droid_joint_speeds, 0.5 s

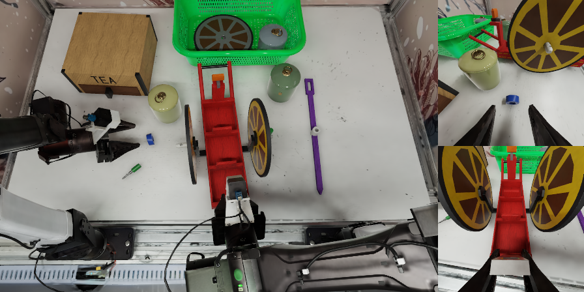R joints 100 94 54 -53 52 96, 90 -28 108, 78 11 -62, 12 -99 -3, 32. L joints 17 96 34 -25 66 87, 258 223 63, 27 -87 -42, -95 -30 1, 50. Camera -1 0 700, 34 0 -94, 0 -100 0

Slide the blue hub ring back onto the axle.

[0.00, 0.00, 0.00, 0.00, 0.00, 0.00, 1.00, -0.04, 0.26, 0.02, 0.16, 0.01, 0.07, 0.42]
